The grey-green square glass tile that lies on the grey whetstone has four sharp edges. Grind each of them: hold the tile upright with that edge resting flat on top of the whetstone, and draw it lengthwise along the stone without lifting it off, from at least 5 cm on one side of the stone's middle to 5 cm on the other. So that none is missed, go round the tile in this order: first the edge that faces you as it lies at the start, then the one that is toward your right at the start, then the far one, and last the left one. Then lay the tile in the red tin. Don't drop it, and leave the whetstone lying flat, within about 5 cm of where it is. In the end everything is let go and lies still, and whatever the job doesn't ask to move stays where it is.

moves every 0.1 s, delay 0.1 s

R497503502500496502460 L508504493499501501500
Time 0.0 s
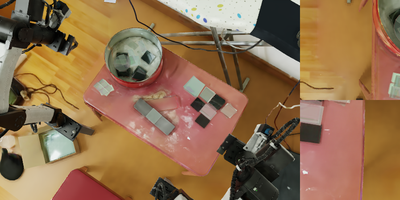C577 R569688256523590538585500448094 L420684348523590538585500448094

R493506505501493504460 L515508487
R489510508501490506474 L524513478498502501500
R486513510501489507494 L527513474499501501500
R485513512501489506500 L527509475
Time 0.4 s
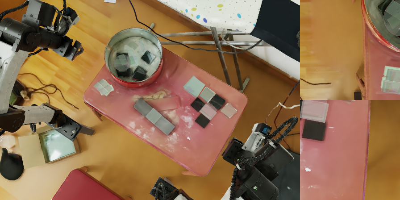C577 R567690256519591538587503451051 L426689343523592532582500443094

R484513514502489506500 L526508476503497499500
R484512515503488506500 L526510477502495499500
R483511516503488505500 L526510479502495499500
R483511516503488505500 L527510480502495499500
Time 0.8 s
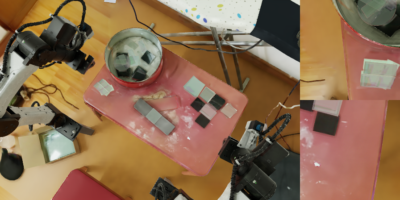C577 R564694258511592539590507457050 L436694333522593530579501439094

R482511516503487505500 L527511480502494498500
R483511515503488506500 L527511480502494498500
R482511515503488506500 L527512480502494499500
R482511516503488506500 L529512480502495499500
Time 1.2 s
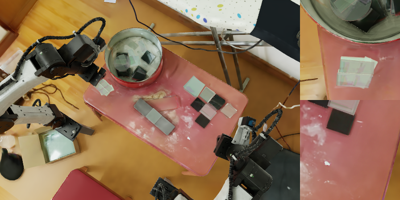C577 R560698261503592540593512465050 L446698324522593529578501437094

R481511516503488506500 L529515481501495500500
R481511516503488506500 L530517481500495500500
R481512515503488507500 L530517480500495500500
R481512514503488507500 L530517480501495500500
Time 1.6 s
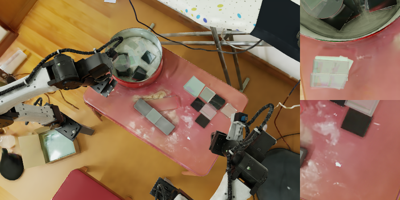C577 R556702265496591541595516474050 L456703316521594528577502436094

R481511514503488507500 L530517479501495500500
R481511515503488507500 L530518479501495500500
R481511515503488507500 L530517480500496500500
R480511514503488507500 L531516479500496500500
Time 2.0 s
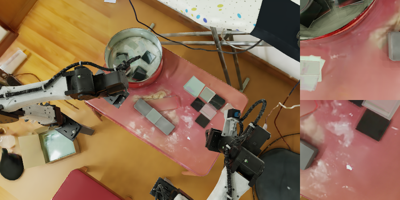C577 R552706268488590541596521482050 L465708307520594527576503435094

R480511514503488507500 L533514479501497499500
R480511513503488507500 L535510478501497498500
R480511513503488507500 L537506478501497496500
R479512513503488507500 L537506479501497496500
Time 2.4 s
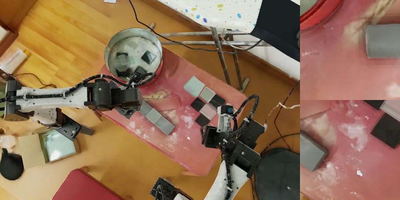C577 R548710271480589540596526490050 L474716298516595525575505434094

R479510512503488507500 L535506480501497497500
R483507510503491506500 L526503487501497497500
R485505508503491506500 L522502489501497497500
R485505507502491506500 L519501491501498498500
